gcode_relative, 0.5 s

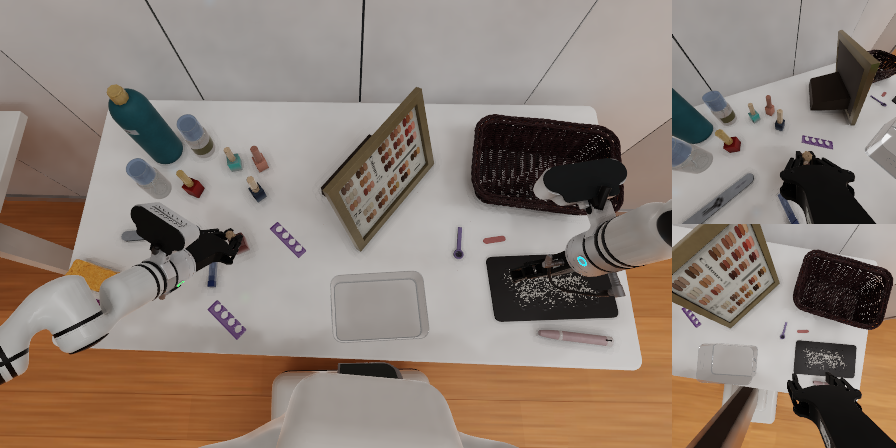R 278 -298 201, 4 1 -100, 18 -98 0, 62. L 355 237 104, 55 -33 -77, -51 -86 0, 17. Camera 145 4 850, 31 4 -95, 3 -100 -3

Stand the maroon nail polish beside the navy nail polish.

T2 G91 G1 X109.8 Y38.6 Z-3.7 A0.3 B0.1 C19.1 S0.0
